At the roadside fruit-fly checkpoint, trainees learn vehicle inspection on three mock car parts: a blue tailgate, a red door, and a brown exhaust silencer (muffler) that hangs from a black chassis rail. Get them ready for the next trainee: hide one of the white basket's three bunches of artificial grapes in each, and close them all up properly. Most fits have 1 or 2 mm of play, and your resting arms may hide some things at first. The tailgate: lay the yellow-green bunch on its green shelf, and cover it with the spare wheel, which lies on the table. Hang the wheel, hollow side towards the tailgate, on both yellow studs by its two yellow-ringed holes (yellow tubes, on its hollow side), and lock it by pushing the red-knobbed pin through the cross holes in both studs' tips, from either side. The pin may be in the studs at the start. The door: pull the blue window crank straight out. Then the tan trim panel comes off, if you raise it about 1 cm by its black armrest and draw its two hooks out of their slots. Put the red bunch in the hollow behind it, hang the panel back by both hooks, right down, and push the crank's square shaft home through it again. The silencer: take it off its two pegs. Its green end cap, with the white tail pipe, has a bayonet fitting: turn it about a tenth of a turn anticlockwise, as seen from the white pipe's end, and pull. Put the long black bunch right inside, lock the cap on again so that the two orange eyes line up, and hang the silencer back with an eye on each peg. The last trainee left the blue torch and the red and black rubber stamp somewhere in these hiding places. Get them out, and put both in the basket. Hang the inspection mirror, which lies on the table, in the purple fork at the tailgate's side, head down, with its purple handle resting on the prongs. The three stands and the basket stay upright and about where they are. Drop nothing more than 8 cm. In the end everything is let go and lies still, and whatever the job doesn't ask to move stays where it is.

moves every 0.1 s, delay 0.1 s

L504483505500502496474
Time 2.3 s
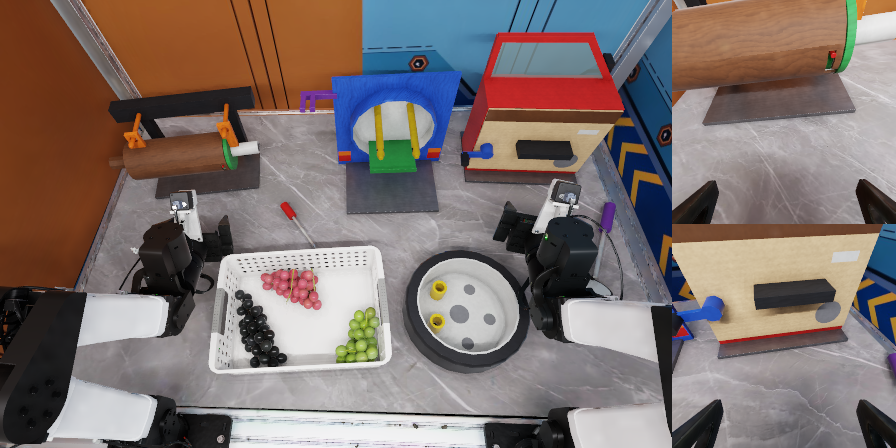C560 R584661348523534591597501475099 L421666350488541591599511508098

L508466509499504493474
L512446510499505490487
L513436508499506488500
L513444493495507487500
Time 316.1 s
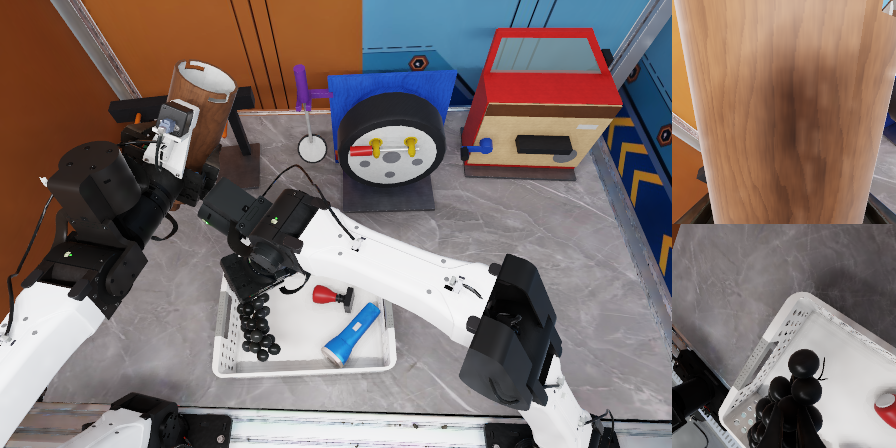C560 R455652307456590504575534557010 L439607351514521597587544478083

hold
hold
hold
hold
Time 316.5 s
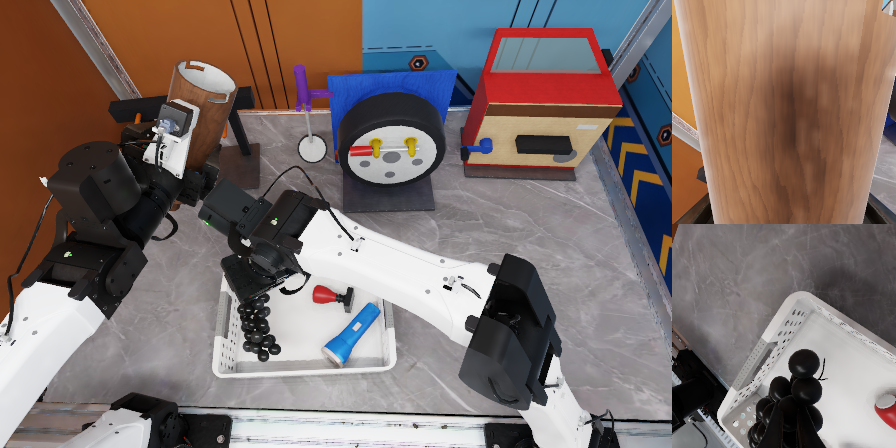C560 R455652307456590504575534557010 L439607351514521597587544478083

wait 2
R505503504500504502492
R509507507500508504492
R514508509499514505492
R513496513501518510492
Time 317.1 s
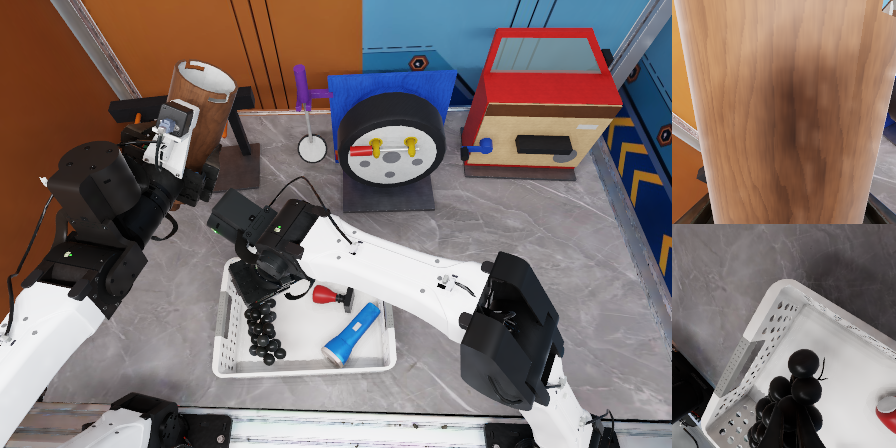C560 R458660307459591503578533553010 L439607351514521597587544478083

R506483512503522514492
R503478508503525516492
R500479506502527516492
R500482505501528516492
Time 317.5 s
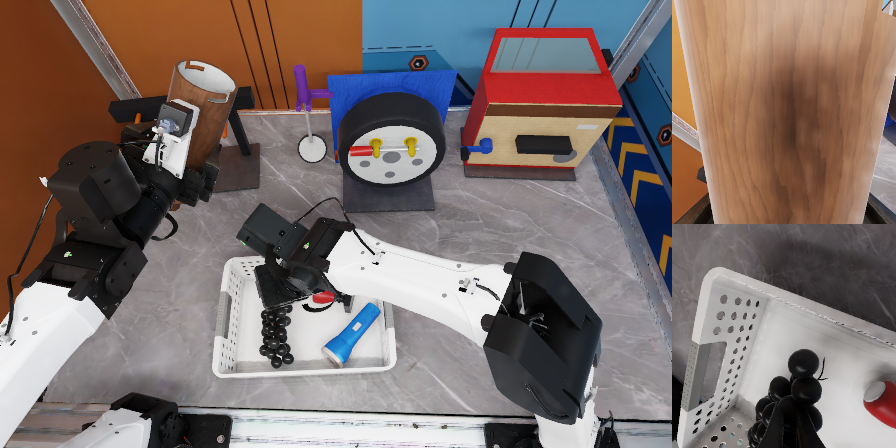C560 R465664308456589512587538533009 L439607351514521597587544478083

R500484505501528515492
R499485502501528515492
R497486498501528515492
R497486496501528516492
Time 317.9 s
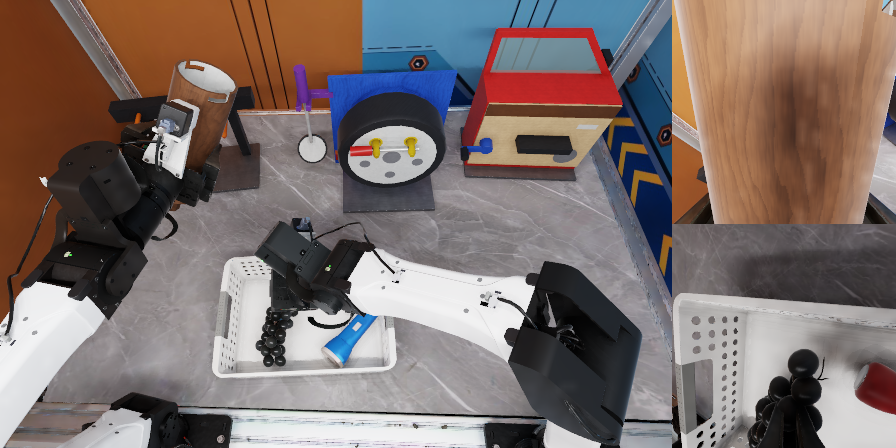C560 R468667308455587521589544511009 L439607351514521597587544478083

R497490496501529515492
R497493496501529514492
R497493496501530514492
R498492496501530514492
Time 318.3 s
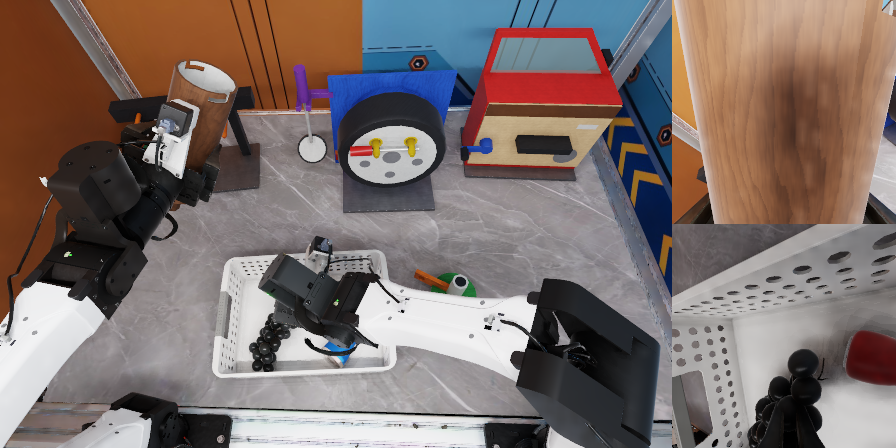C560 R470672304456584533585550485009 L439607351514521597587544478083

R499491496501530515492
R499491496501530515492
R499492499501524513492
R498495501502518511492
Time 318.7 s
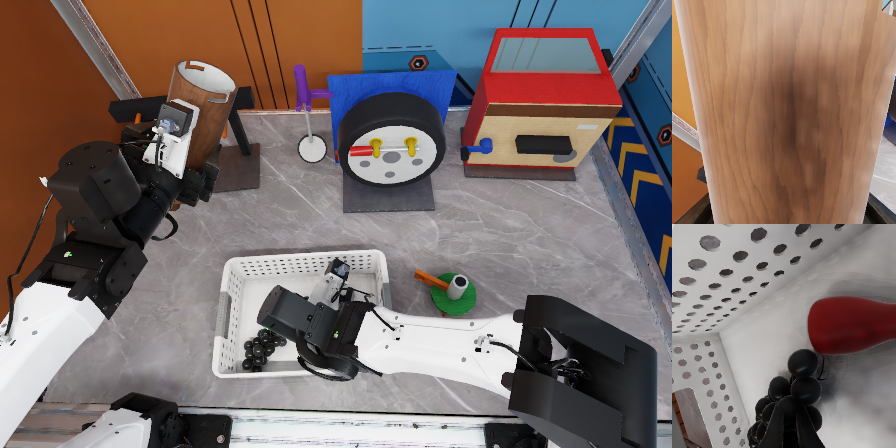C560 R471675300459581543574557464009 L439607351514521597587544478083

R499498504502512508492
R499500504503507505492
R499499504503505503492
R499498503503503502492
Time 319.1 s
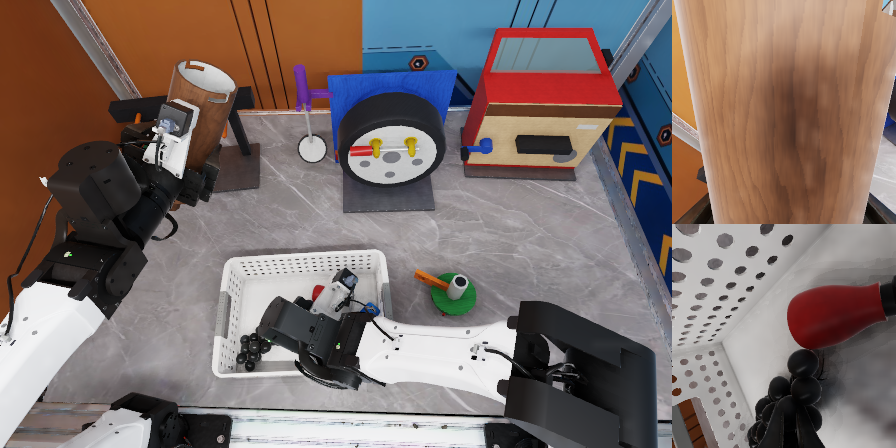C560 R471676301458578546567561458009 L439607351514521597587544478083

R499498502502502501492
R499499501
R499499501
hold
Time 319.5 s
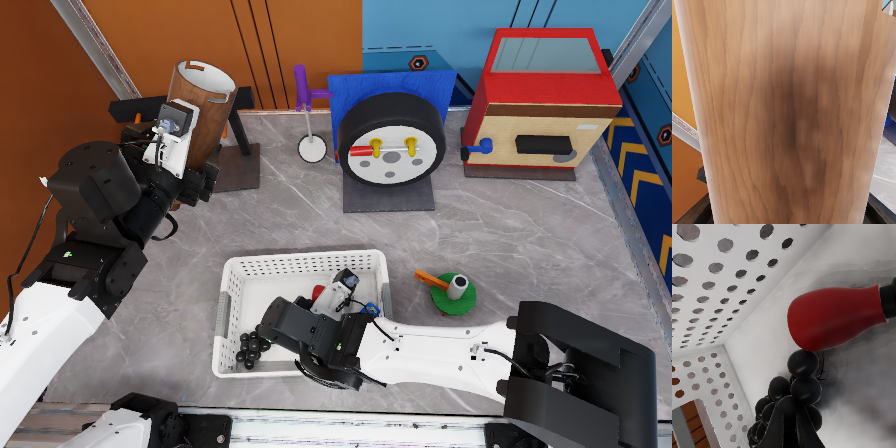C560 R471676301458578547567561458009 L439607351514521597587544478083

R499499501502501500517
R499499500502501500517
R499500500501500500514
hold
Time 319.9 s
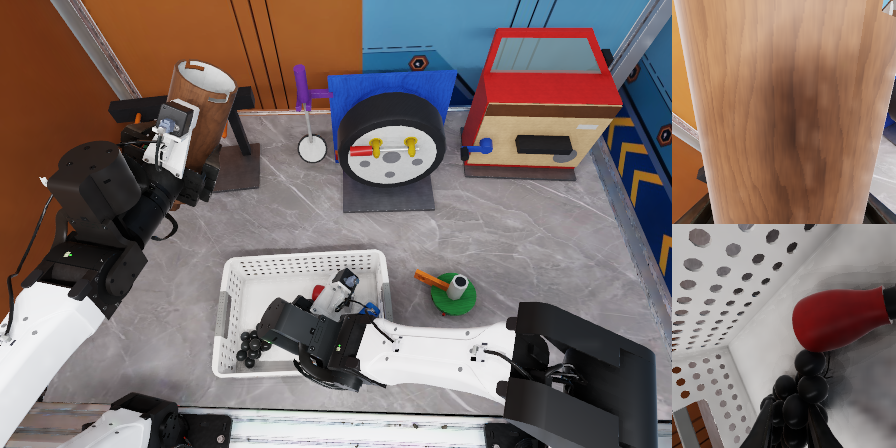C560 R470675302458577549566563458025 L439607351514521597587544478083

hold
R501502499
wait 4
R507492493
R514483486499500498500
R515478485501493493540
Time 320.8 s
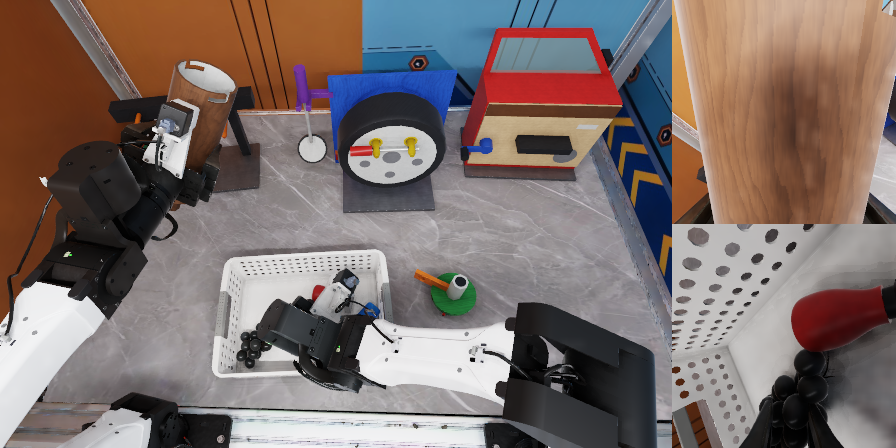C560 R471676300459577549567562458025 L439607351514521597587544478083

R514472486503485489540
R507478494505476484530
R501485498506468480510
R496489501506463479505
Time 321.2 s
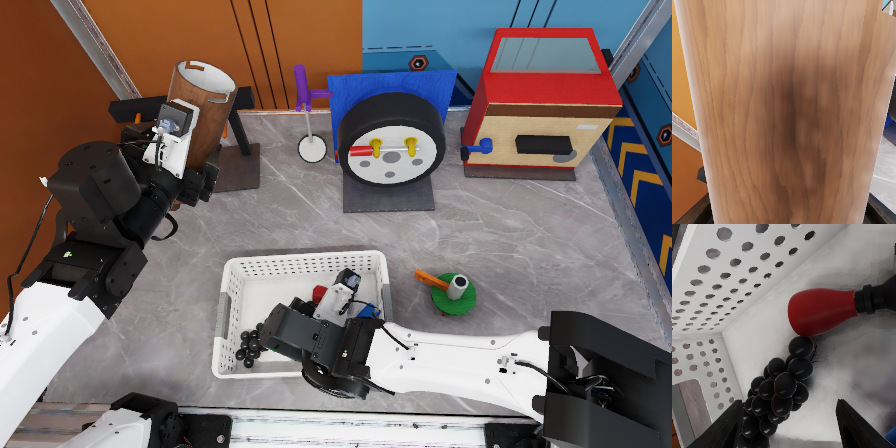C560 R474671297461581544580554472074 L439607351514521597587544478083

R496495502506460478500
R499502503505458476500
R500505501504457476500
R501503500503455478500
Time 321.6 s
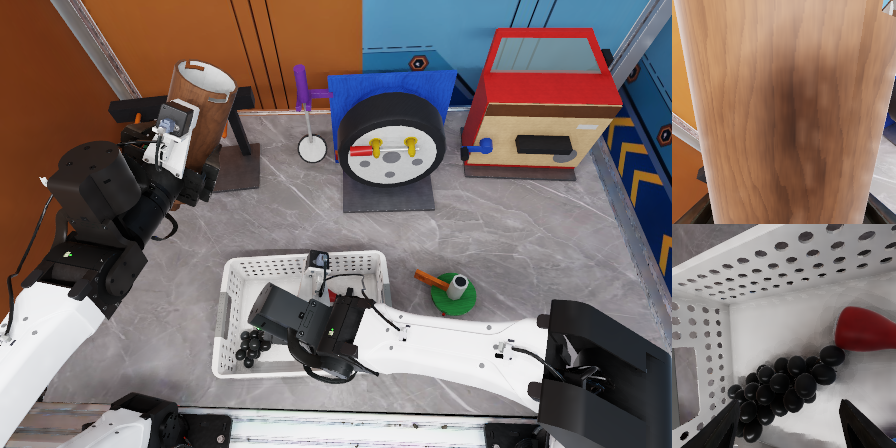C560 R471670299463586536593537507074 L439607351514521597587544478083

R501501500503455480500
R501500499503454483500
R501500499502453484500
R502499498501452486500
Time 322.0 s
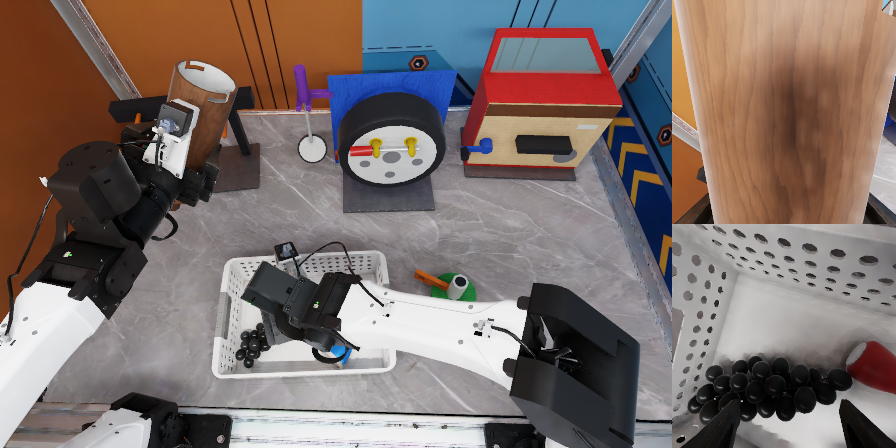C560 R471671300467591525587520546074 L439607351514521597587544478083

R501497499500452487500
R502496499500451490500
R503496498499451491500
R505496496499451493500
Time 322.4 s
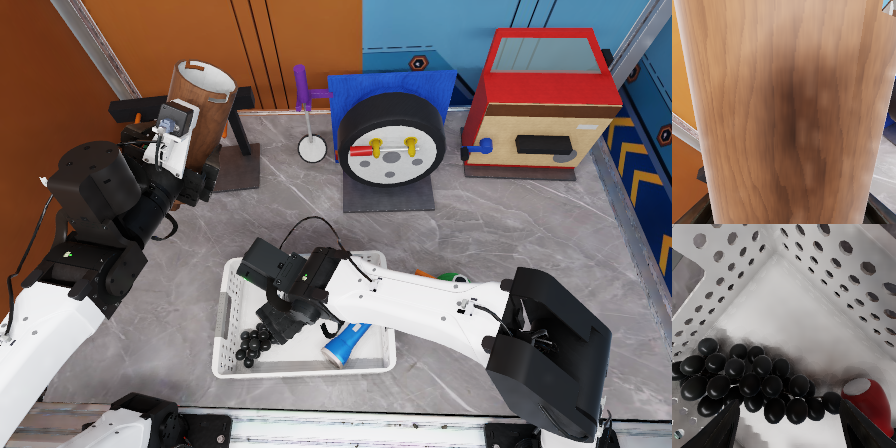C560 R470670302469594514565510575074 L439607351514521597587544478083

R504495496498451495500
R504494495498450497500
R504492495497450499500
R505492495496450501500
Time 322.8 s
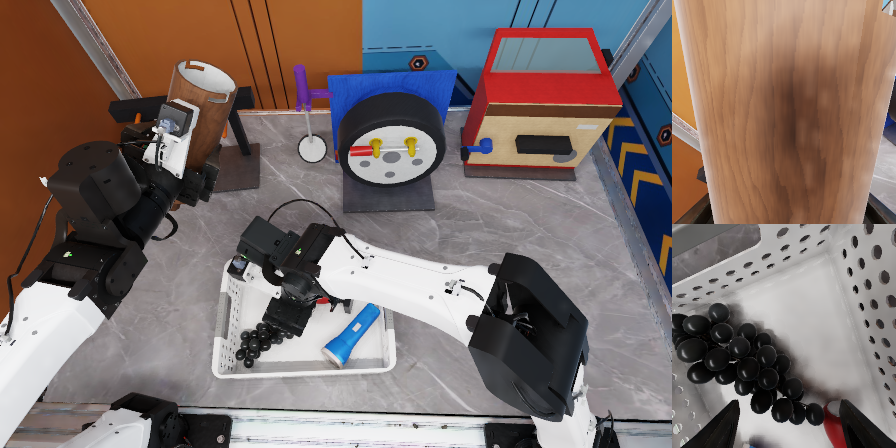C560 R470670304471596502527506596074 L439607351514521597587544478083

R506491494496451503500
R506490494495451505500
R507489492495451507500
R506486492495451510500
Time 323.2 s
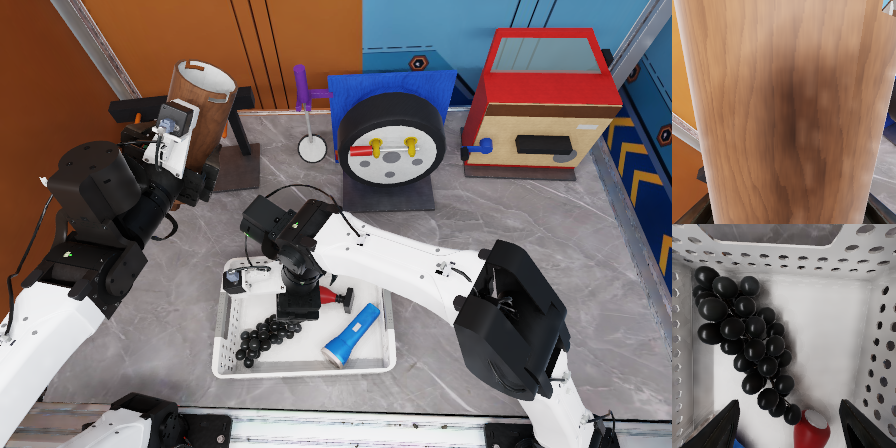C560 R470668306471595490482505598074 L439607351514521597587544478083

R506484491495452512500
R506486490495464510500
R505490489494477507500
R505493488493487503500
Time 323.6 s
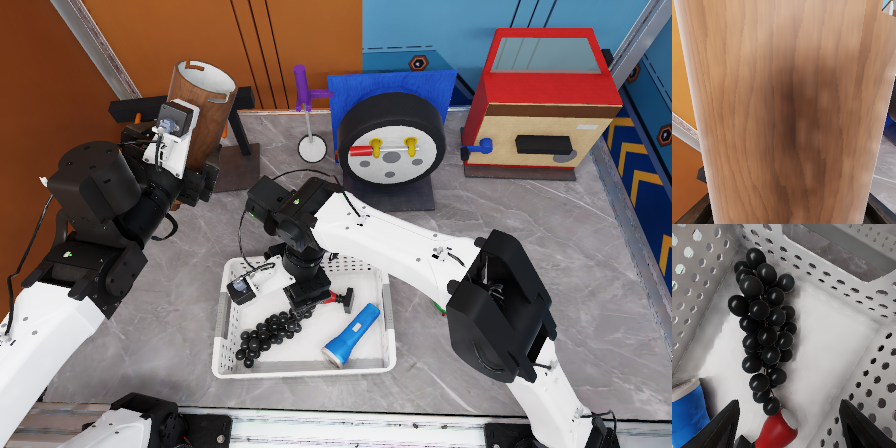C560 R470666307470593479444500583074 L439607351514521597587544478083

R503494489493493502500
R503494491494496502500
R503494492494498501500
R503494493495499501500
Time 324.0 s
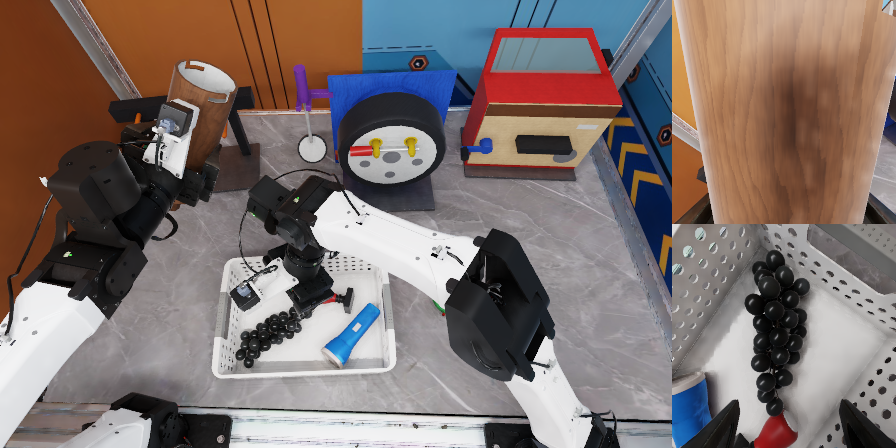C560 R470666305470592476439501579074 L439607351514521597587544478083

R502495496496500501500
R501496498
R500497500
R499498500
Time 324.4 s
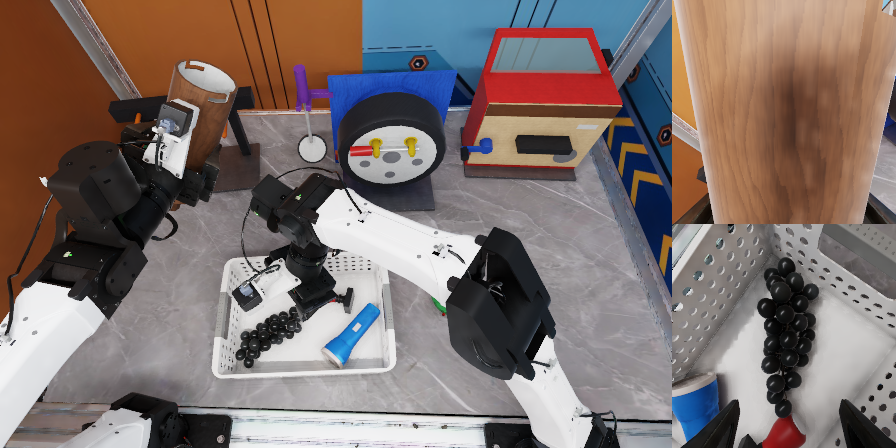C560 R471665304470591471438504579074 L439607351514521597587544478083

R499498501
R499498501
R499498501
R499498501
R499498501
R499498501
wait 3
R496513496501501499500
R492526490
R491538487500503498500
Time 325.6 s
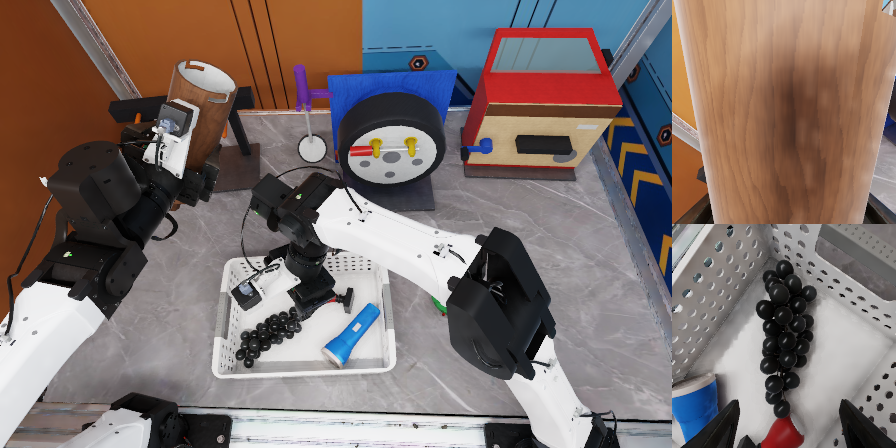C560 R470666304468591472439503579074 L439607351514521597587544478083

R491544484500504497500
R489538488501504498500
R490534492501504499500
R493529496501503499500
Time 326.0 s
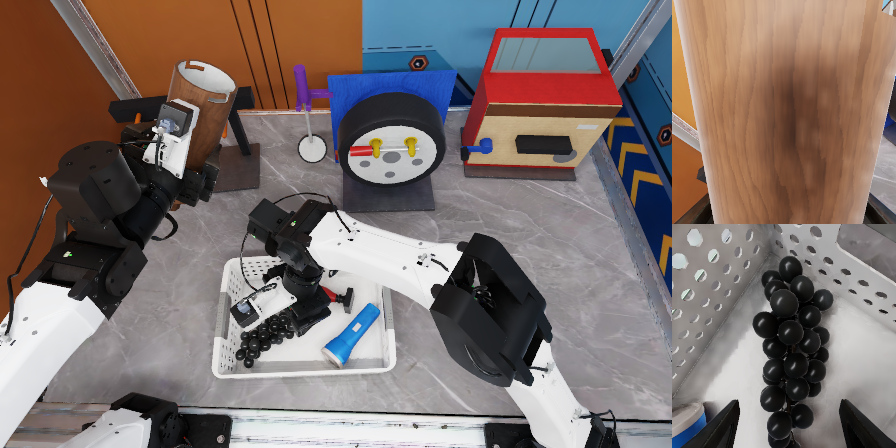C560 R468674300468591472440504580074 L439607351514521597587544478083

R496527496500503498500
R499524496500502497500
R501521496500501496500
R503519496500501496500
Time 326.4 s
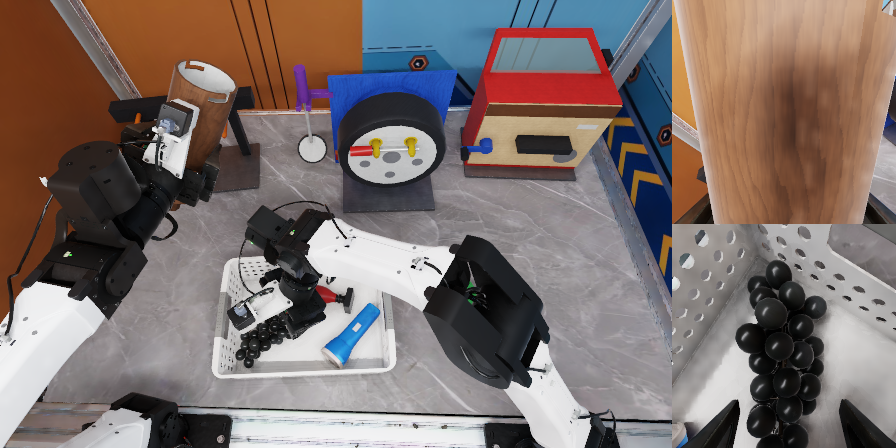C560 R466677300466590473442502581074 L439607351514521597587544478083

R504519496499501495500
R504518496499501495500
R505518495499501495500
R504515496499500496500
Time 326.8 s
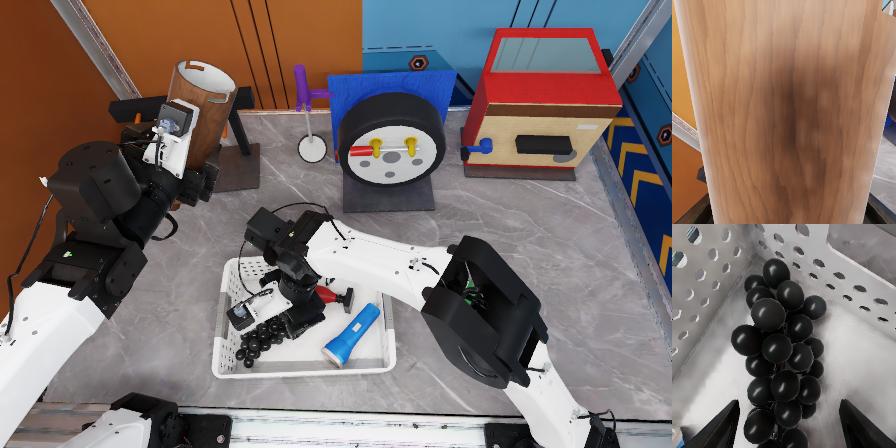C560 R466679299467591473443503582074 L439607351514521597587544478083

R503510497
R501504499500500499460
R500500500500500500460
R501500500500500500460
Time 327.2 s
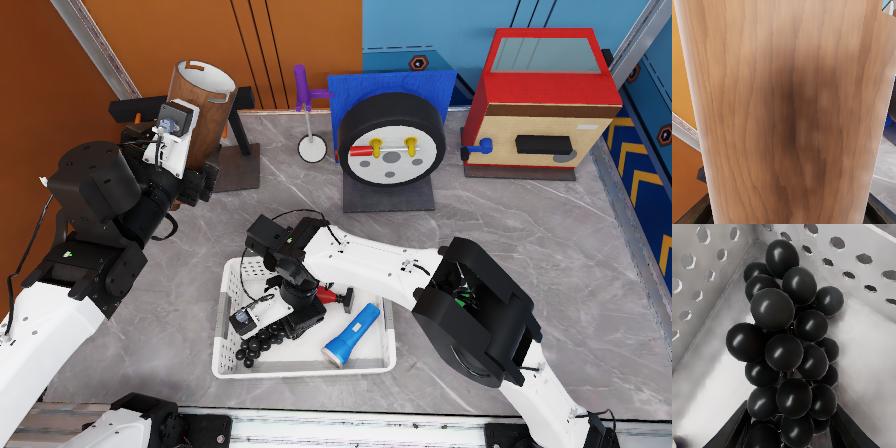C560 R466681299469591473443505582049 L439607351514521597587544478083

R501500500500500500460
R500500500500500500460
R500500500500500500460
hold
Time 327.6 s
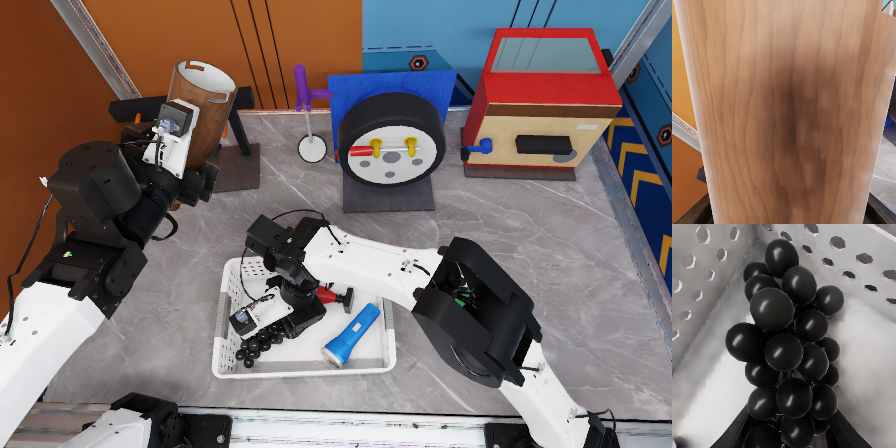C560 R466681299469591473443505582049 L439607351514521597587544478083

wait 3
R503482502
R505464505
R506450506
R503438507
R503448505
R505461503
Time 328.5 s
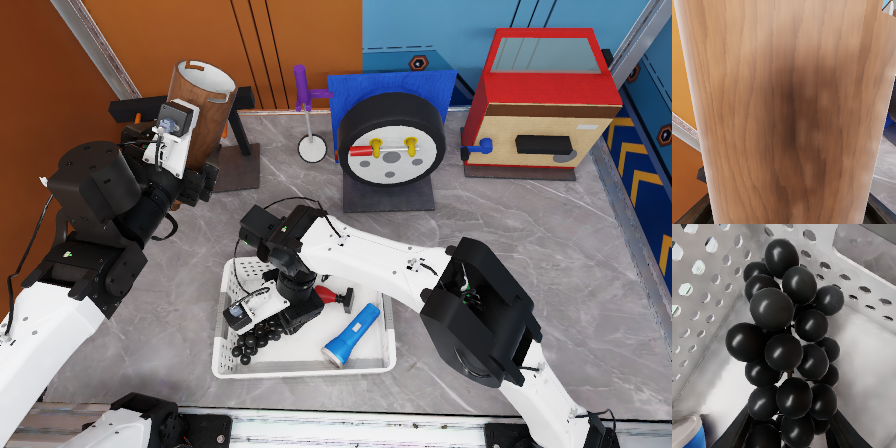C560 R466674299471592472443507582049 L439607351514521597587544478083

R506473502
R503476503501500503490
R501476505502500504490
R500476505503500505490
